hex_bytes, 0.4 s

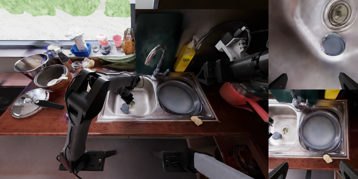R 288 246 220, -1 87 49, 100 -1 2, 92. L -92 587 311, -33 94 8, 74 31 -59, 91. Camera 760, 0 83 55, 100 0 0

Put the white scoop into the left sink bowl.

80080080080080080000076649F6627EE8E7464001
